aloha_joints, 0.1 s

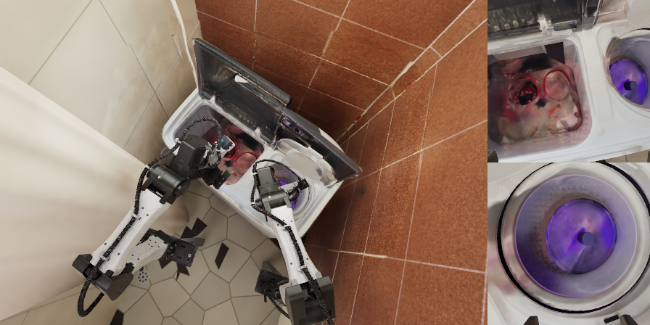R joints 33 94 68 -54 21 78, 305 -102 503, 34 -21 -92, -71 -70 -10, 52. L joints -14 74 72 -51 11 13, 322 116 638, 55 -33 -77, -51 -86 0, 94. Camera 131 -22 1392, 27 9 -96, 32 -95 0
[-0.245, 1.283, 1.263, -0.882, 0.185, 0.222, 1.00, 0.578, 1.633, 1.189, -0.947, 0.369, 1.365, 0.55]

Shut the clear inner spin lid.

[-0.245, 1.283, 1.263, -0.882, 0.185, 0.222, 1.00, 0.628, 1.567, 1.174, -0.822, 0.716, 1.124, 0.69]
